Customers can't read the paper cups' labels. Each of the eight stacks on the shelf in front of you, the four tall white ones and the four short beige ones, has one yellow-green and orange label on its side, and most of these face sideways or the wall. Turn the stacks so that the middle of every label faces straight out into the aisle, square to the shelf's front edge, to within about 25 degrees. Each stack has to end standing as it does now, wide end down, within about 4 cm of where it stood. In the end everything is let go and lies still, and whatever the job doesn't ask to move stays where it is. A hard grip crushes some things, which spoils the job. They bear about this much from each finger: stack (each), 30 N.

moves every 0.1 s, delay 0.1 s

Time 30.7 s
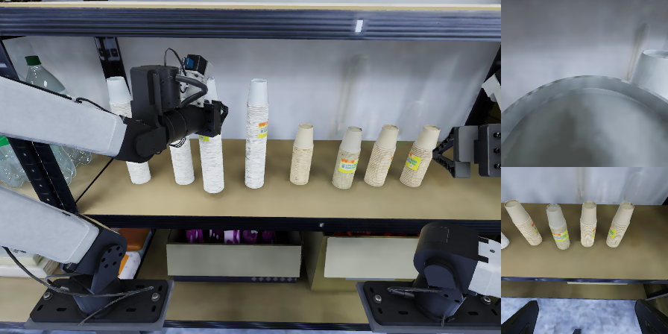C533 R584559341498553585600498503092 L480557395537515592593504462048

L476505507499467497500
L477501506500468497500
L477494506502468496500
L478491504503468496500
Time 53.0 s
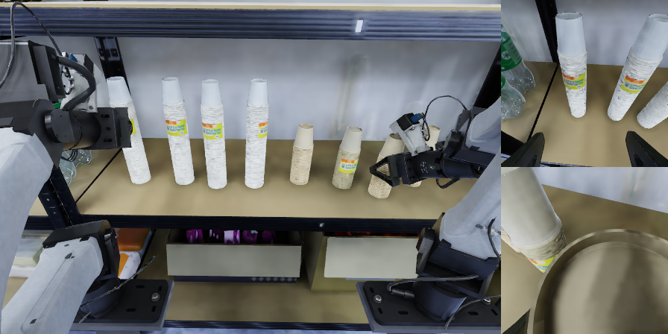C533 R580595387452552571584505553078 L430557368496540592600502503078

R492482503512471500495
R498481509513475500494
R505481516514479499494
R506482516514486500494
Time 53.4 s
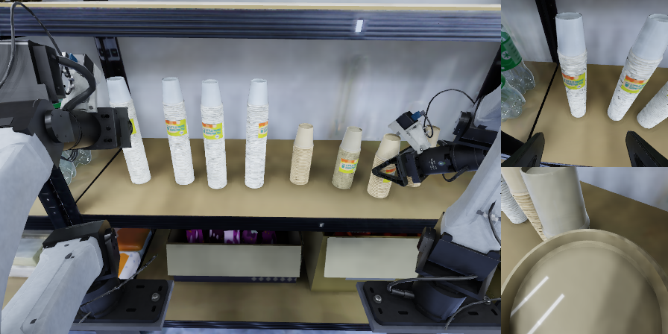C533 R580593387436551557569506572069 L430557368496540592600502503078

R503485512513491500494
R499487507509495503494
R499489506506497504494
R499489506504498505494
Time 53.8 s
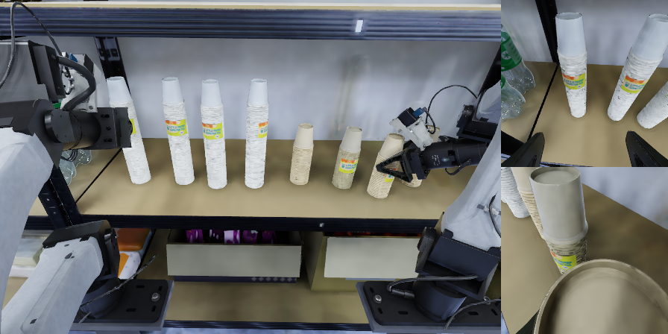C533 R581592389434550557564496577060 L430557368496540592600502503078

R500490506503499506494
R500491505503499505494
R499494502502500504494
R499496501501500502494
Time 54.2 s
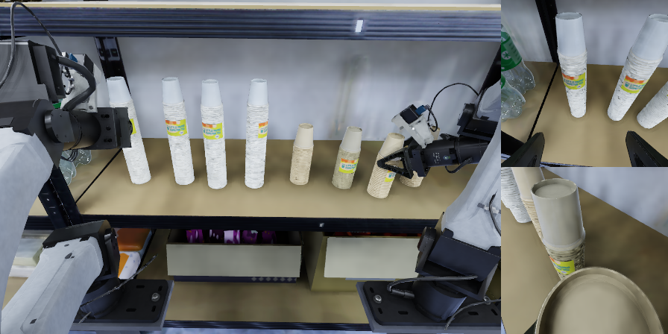C533 R581590390432546557563497577052 L430557368496540592600502503078

R499498500500500502495
R500499500500500501495
R500499500500500500495
R503495503499505501507
